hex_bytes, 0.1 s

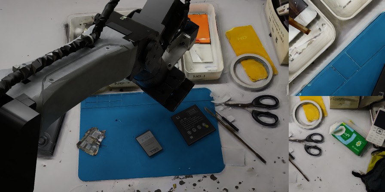R 286 382 272, 1 87 48, 100 0 -1, 93. L 6 623 362, 20 94 27, 75 3 -66, 88. Camera 704, -4 88 48, 100 4 0

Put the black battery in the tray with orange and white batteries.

8008008008008008000007D886E8057D87DB87F0D0
